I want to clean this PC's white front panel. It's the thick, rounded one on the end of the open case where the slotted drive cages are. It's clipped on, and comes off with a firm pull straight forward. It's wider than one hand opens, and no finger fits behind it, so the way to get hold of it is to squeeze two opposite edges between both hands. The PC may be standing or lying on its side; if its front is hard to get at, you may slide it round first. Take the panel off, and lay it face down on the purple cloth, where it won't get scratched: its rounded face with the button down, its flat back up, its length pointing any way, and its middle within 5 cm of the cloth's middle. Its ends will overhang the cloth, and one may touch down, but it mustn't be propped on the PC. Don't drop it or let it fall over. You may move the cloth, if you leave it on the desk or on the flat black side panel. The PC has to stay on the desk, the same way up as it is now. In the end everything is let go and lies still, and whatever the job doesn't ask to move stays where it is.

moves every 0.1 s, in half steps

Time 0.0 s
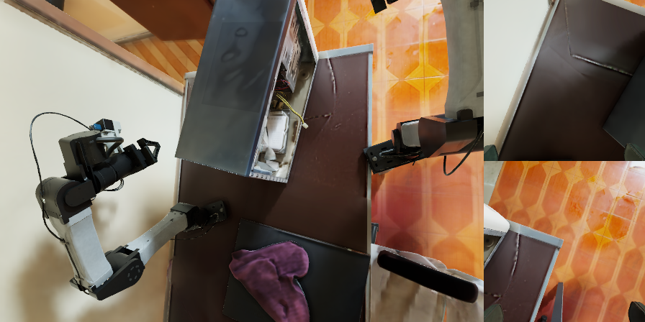C565 R526632351487588545596500528093 L369630279488587548596497529092

R491508508499492506460 L507512504495500493460
R483516518496486511460 L516524509492502486460
R468528532495476520460 L525542516484504475460
R457538540493466528460 L533552523482504467460
R448542540493460533460 L541558525480506461460
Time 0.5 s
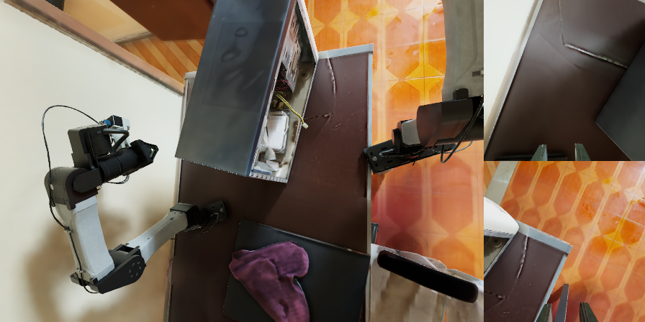C565 R523637357476589540592508538012 L372637281497592539595490530012

R444540538496458536478 L546556524481508460478
R441536536498456540500 L547554522481508457500
R442534534498456540500 L548552520481508457500
R442534534500456541500 L548552520482508455500
R441534536502456542500 L547550522483508456500
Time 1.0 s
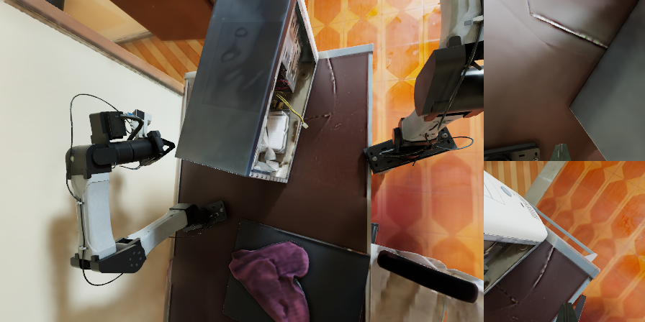C565 R514647365450582527577528558000 L379650286521594525591471531000

R440532533502458545500 L546550521484508454500
R441532531502460545500 L546548521483508453500
R442530529504460546500 L547548519483508453500
R442530529506462547500 L548546520484508454500
R441528531509462549500 L547544519485506453500
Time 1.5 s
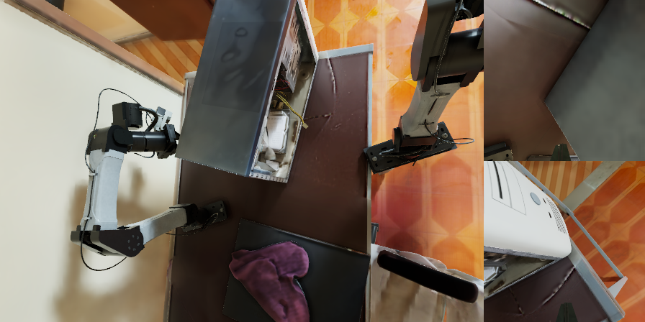C565 R506658371430570511555545570000 L385661289543589512583456533000

R438522532511464550500 L545542518485504453500
R436518533514466552500 L547542519484504452500
R431514532517468551500 L547542518485504453500
R422516525518468554500 L550542517485504453500
R418518523518468554500 L548540516485502453500
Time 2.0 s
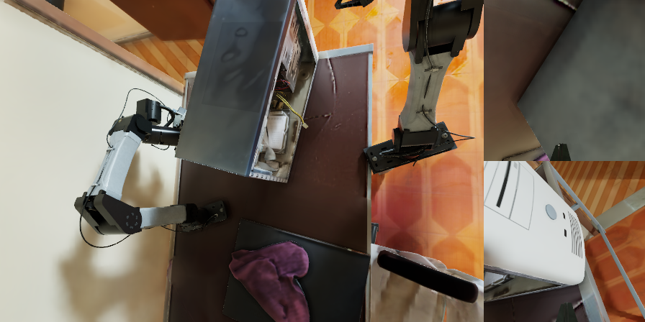C565 R494670377412547493524556579000 L394674293567575498569439540000

R440502517518478542500 L537522512491502463500
R446498511518482538500 L534514510494502467500
R449490508517486535500 L533510511497500469500
R448498507513486535500 L533516511496500470500
R451504505507488532500 L531516506492500473500
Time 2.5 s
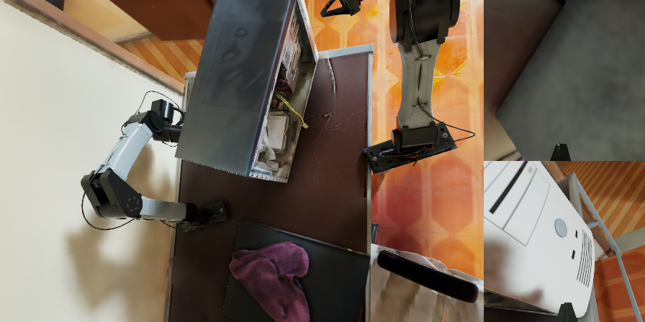C565 R485676378406532484504554584000 L399680294578562493558432544000

R467496506507492525500 L522504506496500479500
R471490507509496521500 L520502505498502483500
R473486508510496519500 L520502505500502484500
R472490505505496519500 L520504505500502484500
R473496503504496518500 L521504503499502486500
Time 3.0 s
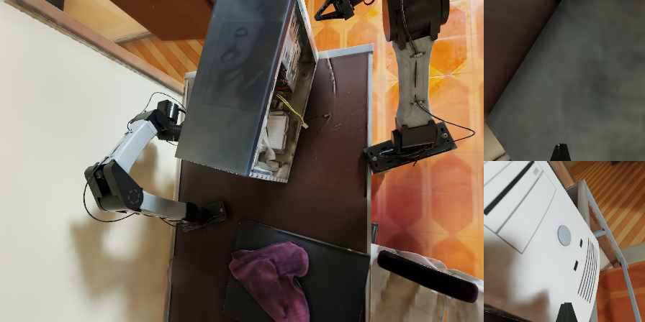C565 R480677377405525481497552585000 L401682295582557492554429546000

R474498501504498518500 L521504503499502486500
R475494504505498516500 L521504503499502486500
R476494502502498517500 L519504504499500486500
R481498501499498513500 L515502502500500488500
R486496504500498512500 L513498501500500491500
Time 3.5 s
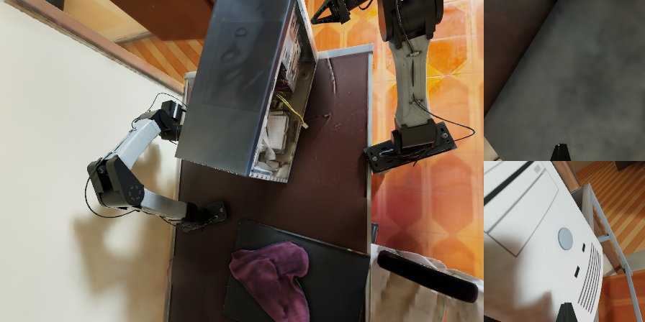C565 R478679377404521479493552585000 L402684295584553491551428547000

R490488506501500510500 L511496501500500491500
R490486510506500510500 L511496501500500491500
R489486508504502509500 L511496501500500491500
R489486508504502509500 L511496501499502493500
R492490502499500506500 L509498500
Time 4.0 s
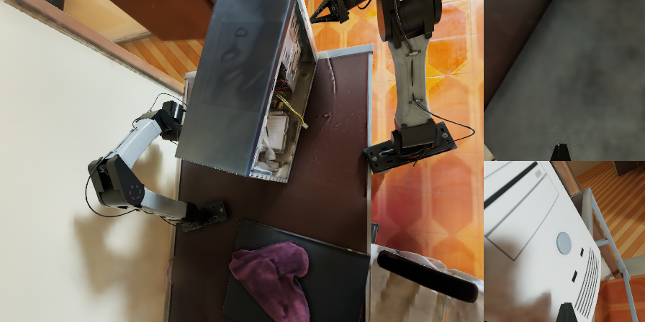C565 R477678378404519480491550586000 L403684295585551491549427547000

R497492498495500504500 L505498503
R497496501 L503496504
R498502503 L501496503
L500498504
L500498504
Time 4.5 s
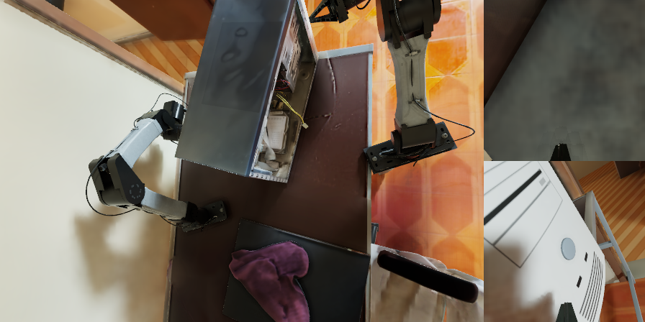C565 R476677377403516480491551585000 L404683295586550490548426546000

L498498503
L500498504
L500498504
L498498503
L498496503
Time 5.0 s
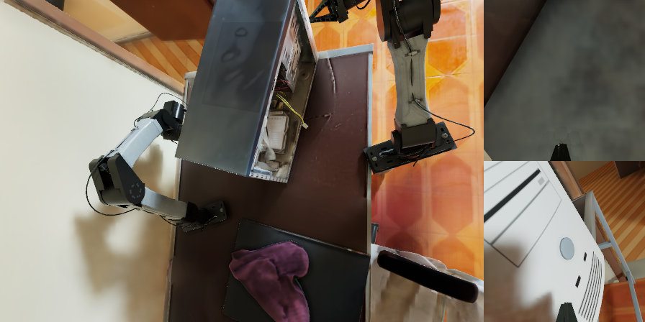C565 R476677378403516480491551586000 L404683295586550490549426546000

hold
hold
hold
hold
R493500487 L511500497
R487500474 L522500494
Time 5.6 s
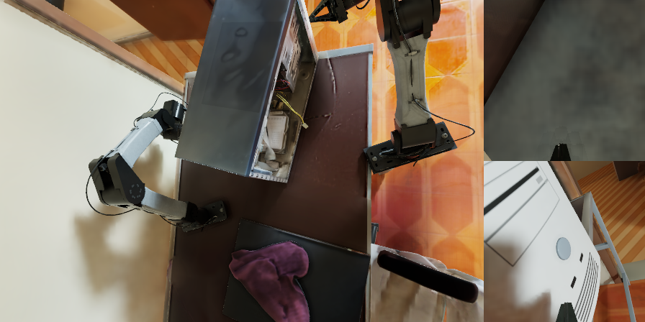C565 R476680378403517480490547588000 L404683296586550490549425545000

R484496459492500498500 L532500488
R486474455489502499500 L533498482
R482460458489500499500 L532492472491496495500
R479460456485496498500 L529484468489496491500
R474468456484494500500 L529480466488498489500
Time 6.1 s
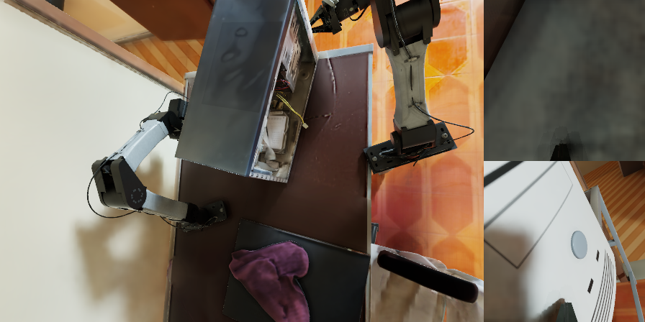C565 R471681372404517478489549587000 L410684295586551490550425544000

R473476455487492502500 L530478464488500484500
R467476445486490501500 L537474454488504480500
R458476433483486502500 L546472448488506477500
R453476425483482502500 L549470433488508473500
R449476419484480500500 L553470418487510470500
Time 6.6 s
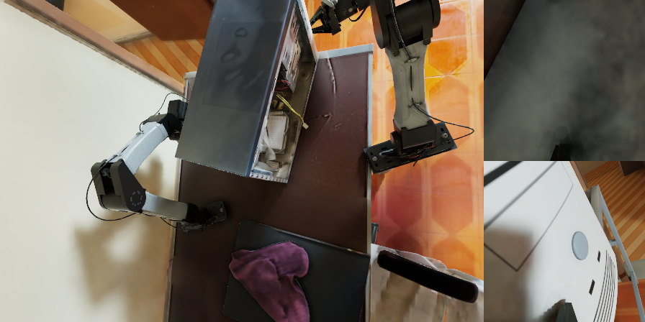C565 R471681371404518478489550586000 L410684294586550491549425544000

R443478413486478501500 L558470404485514469500
R500500500500500500500 L500500500500500500500
L500500500500500500500
R496500495 L500500512
R496498495 L500502509
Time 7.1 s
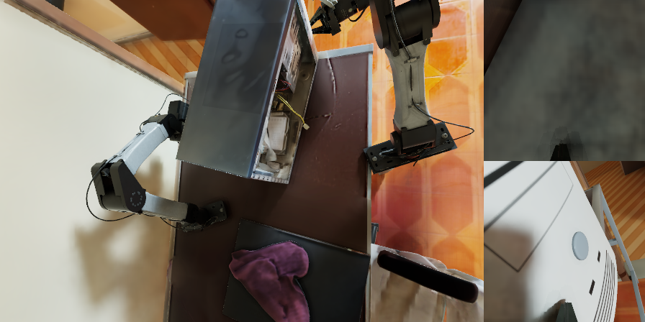C565 R471681371404518477489549586000 L410684294586549491548424544000

R497500494 L501500507
R497500494
R497498494
R497500494
R496500495 L490500490490500501500
R496496495498502499500 L482496479483498502500
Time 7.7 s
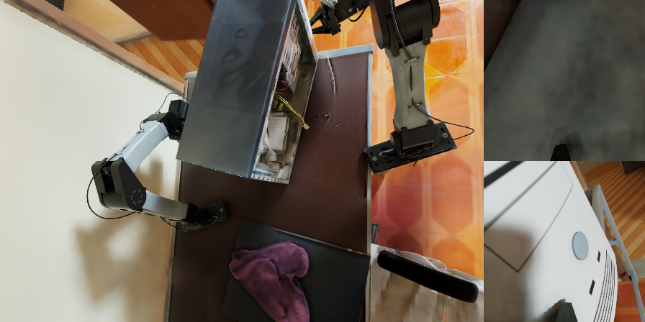C565 R471681371404518477488548587000 L410683293586549488548426547000

R497492494 L479498472479498504500
R502486492492506498500 L477496471476498505500
R505478491495506497500 L477498471475498507500
R506470490493506496500 L476502473477498508500
R506470490495504497500 L480504461472496509500
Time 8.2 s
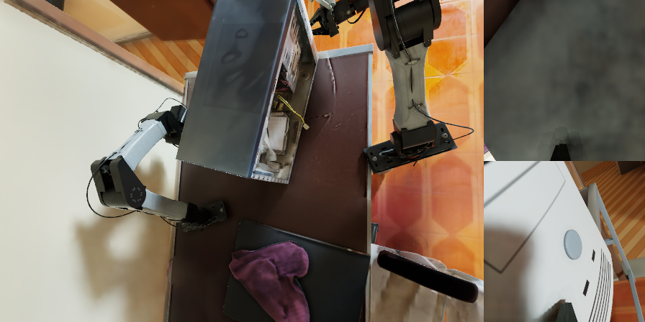C565 R470683372404519479491549586000 L408681285586547478549438561000

R505470491 L482502451464496512500
R500470484496500503500 L489502459472496509500
R496470479497498505500 L495504472482496508500
R490470469494496506500 L505500466482500504500
R485468462493494508500 L516494452478502502500
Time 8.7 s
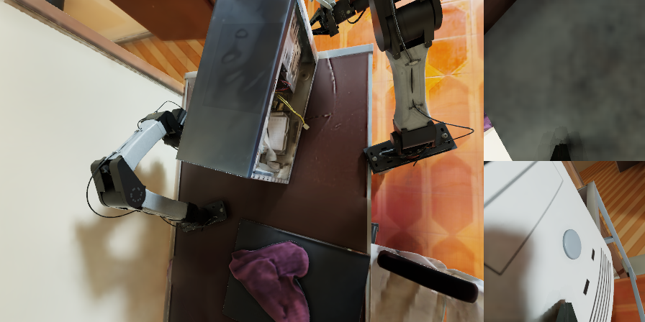C565 R470683372404520480492551586000 L407680282585546474550447568000

R476466452489490508500 L521490447478504499500
R470466439485488510500 L527486440476504498500
R464464434482486511500 L530482434473506494500
R460464425480484512500 L534480427472508493500
R458462424479482513500 L536480433474508492500
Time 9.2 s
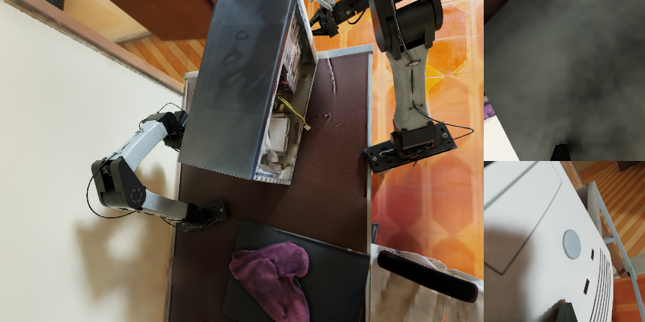C565 R470682371404520479492551585000 L408679278585544469551452572000

R457462421479482513500 L534478439479506493500
R456460420480482514500 L532480442482504492500
R453462421482480515500 L530478446484502491500
R453462421483480514500 L530476450484502491500
R453464421485480514500 L529474452484500491500
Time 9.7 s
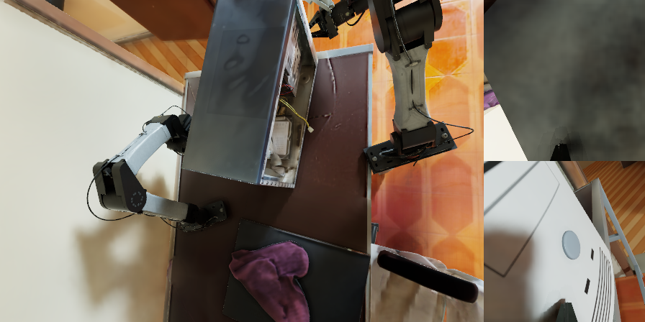C565 R469682369405520478492554584000 L411677273584542465553455572000

R452464422487480515500 L530472455485498489500
R450466421488480514500 L530474455485498489500
R449466419490478513500 L534474452486498488500
R449464416490478513500 L536476452487498486500
R445466414490478513500 L538472448486496485500
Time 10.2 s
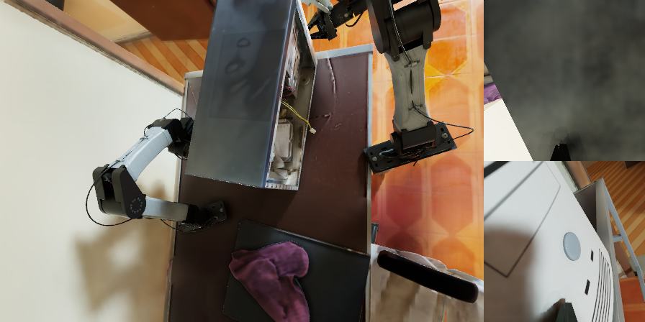C565 R468682367405519476489552585000 L413676269584540463553455572000

R446468412490476513500 L541470447484496484500
R446466408491476511500 L543466448485496482500
R445468407493474512500 L545464449486496480500
R443470406493474512500 L545460452485494478500
R444472404493474512500 L547460453485494478500
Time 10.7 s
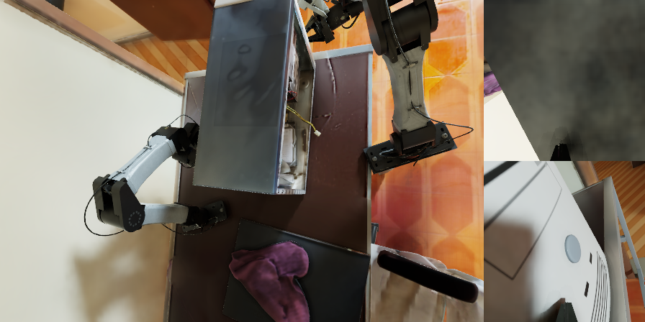C565 R466681365406520473485548586000 L418674262584536460553454571000

R442474403490474513500 L547458453483494477500
R443472401490474513500 L549452454482496474500
R442470399490474510500 L546448455481498473500
R443468397490472510500 L546446455479498472500
R444470395490472510500 L545444457482500471500
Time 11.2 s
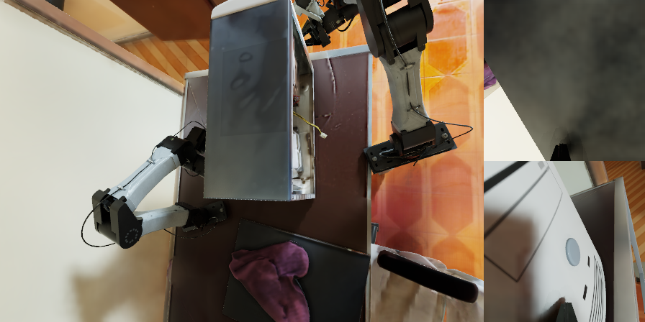C565 R463680361407520469480544588000 L424671255584532457554452569000

R444474395491472511500 L542442455480504470500
R443478394490472513500 L541444456479506472500
R444480392490474510500 L539448455483508472500
R444482392487474511500 L536450456485510478500
R446478392483474509500 L532458456484510484500
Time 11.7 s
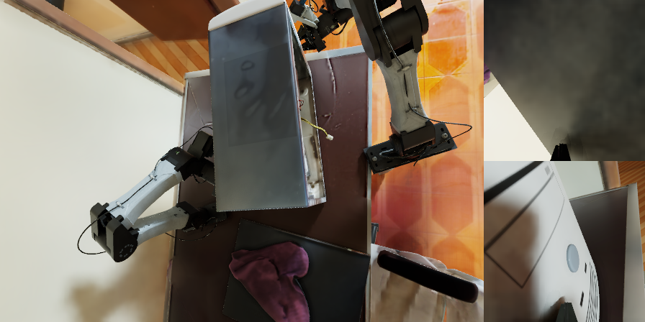C565 R459680357409519464472536589000 L432668248583526451555446564000

R449474391482476508500 L530460459485510489500
R452474390483476509500 L526462462485508494500
R453470388480476507500 L538460464496510491500
R452468386475474507500 L543458460498510492500
R452466386475474507500 L534458460488506500500
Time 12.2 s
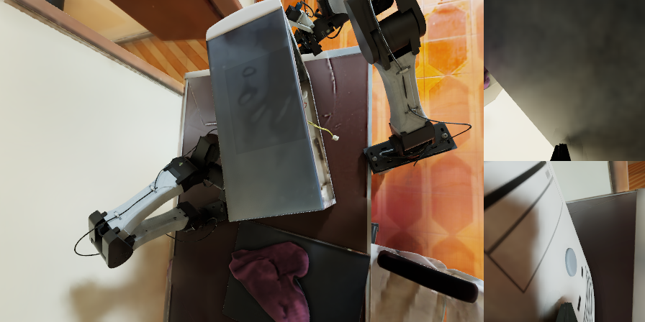C565 R456679354410518461468532589000 L438665244581526447556439556000

R460466395477478508500 L514476476477498508500
R465466402479480509500 L514482483483496506500
R465466402477480508500 L510482483482496508500
R475466426478486506500 L498498492485494510500
R485466446483490506500 L491510495491492508500
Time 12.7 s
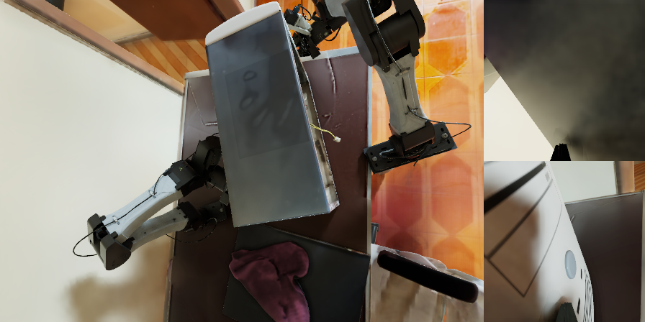C565 R455679352410518460467531589000 L440664242581525447557446561000

R493464464487494507500 L486516497493492508500
R499466477490496506500 L480520498494490510500
R501466482492498507500 L480520498493490512500
R505468491494500510500 L478520499496490511500
R507470499494502510500 L477516501496490511500
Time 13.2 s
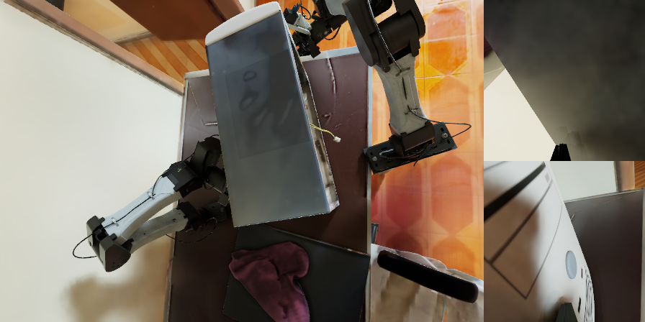C565 R455679352411520460467532589000 L439664242581527448558450564000

R509468505497502510500 L477514501497492510500
R510470510497504510500 L481510501502492505500
R510474515501504510500 L485506503505494503500
R510478519500504509500 L480502503505494503500
R510478526501504507500 L478500502505494503500
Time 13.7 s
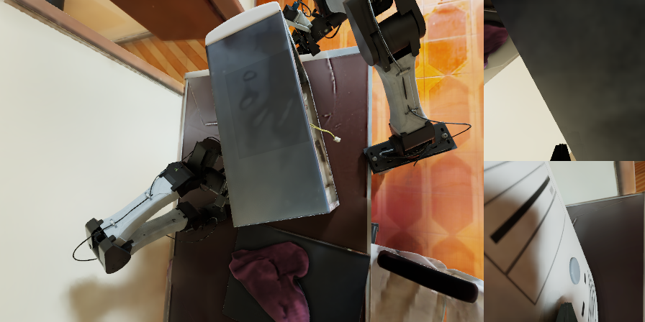C565 R455676352410517459467534588000 L435665241580529448559456568000

R510484531502504508500 L479494504508496498500
R509488525505504507500 L487488507511496497500
R511492522506504506500 L494488510512496495500
R511488518504504505500 L497486510510496494500
R511486518504504505500 L495486509509496496500
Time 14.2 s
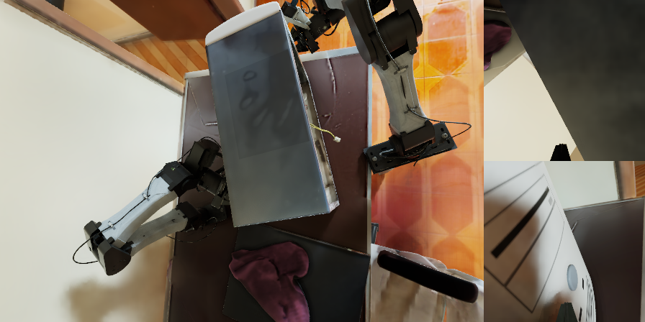C565 R455674354410516458465534588000 L433665241581529449559456567000

R513486519504504505500 L496486507506496497500
R500500500500500500500 L500500500500500500500
R500500500 L500500500
R505502503
R508502502
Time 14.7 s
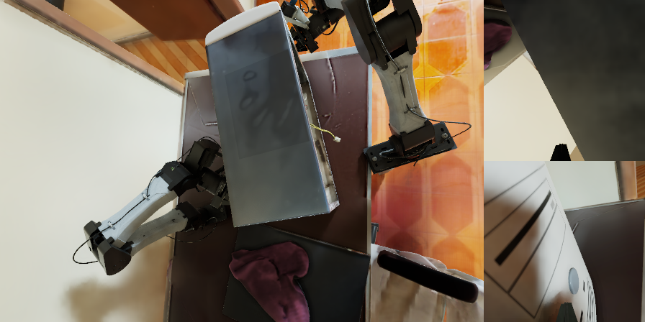C565 R454673353411516458465533588000 L433665241581529448559456567000

R507502504
R507502504
R509502505
R510500503
R508500502
R508502502
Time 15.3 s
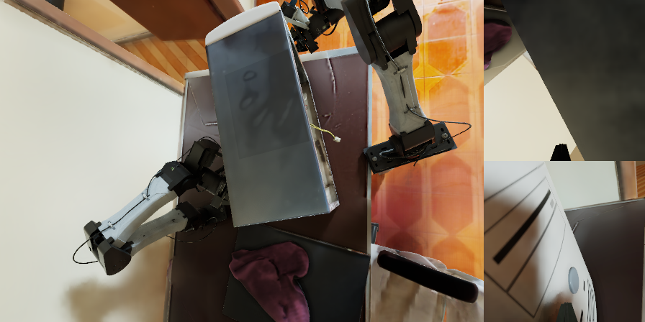C565 R455674353411516458465534587000 L433665241581529448559456567000

R506498501
R503496502
R503496504
R503496504
R503496504
R503496504
R501496503
R500496500
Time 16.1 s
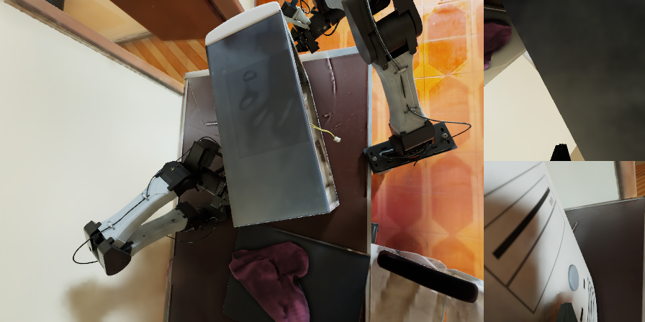C565 R455674353411516458465534587000 L433664241581529449559456567000

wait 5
R500496500
R500496500
R500494500
R500496500
R500496500
hold
hold
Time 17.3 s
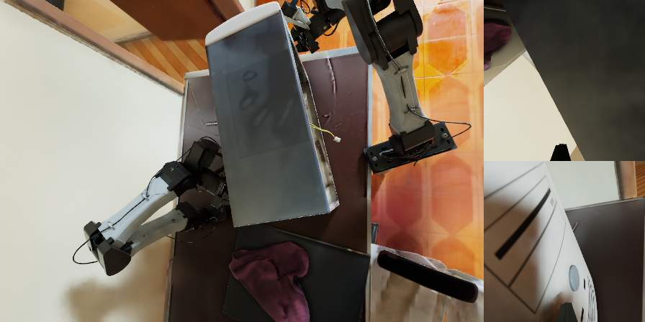C565 R455674353411516458465534587000 L433664241581529449559456567000

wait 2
R504498509500502500500 L492502514505494496500
R508498518501504498500 L486504529509486492500
R517498530503508499500 L476508546518476485514
R522498542504510497500 L470516554520472481510
R525498546505510496500 L461526556519472483526
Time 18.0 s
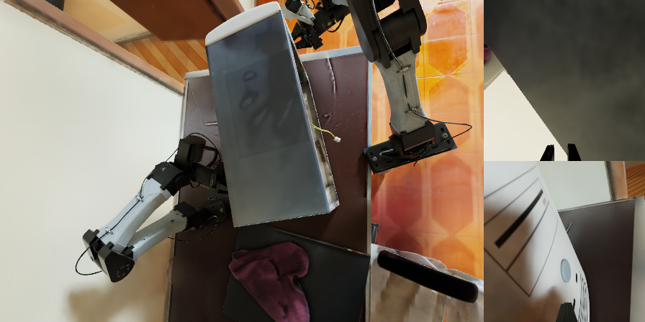C565 R458673357409516462469533589000 L430663251590527465544444570016

R524500548505510496500 L463530557519472483518
R528506541506510494500 L466528564524474481535
R530512536504510493500 L467526562522476485527
R522512526501506494500 L476522539513484489512
R524508518501506494500 L482526540511488492500
